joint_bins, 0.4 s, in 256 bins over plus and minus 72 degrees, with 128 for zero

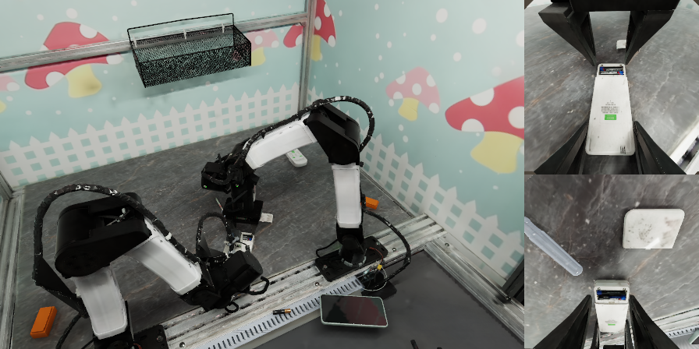R joints 50 101 66 -55 -1 84, 194 -69 39, -1 0 -100, -57 -82 1, 49. L joints -93 95 28 15 -43 -42, 105 -9 16, 68 -46 -58, -57 -82 -1, 54. Camera -416 156 759, 71 -33 -63, -43 -90 -1

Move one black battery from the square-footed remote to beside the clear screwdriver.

128 130 128 129 129 128 130 128 128 128 128 128 128 37
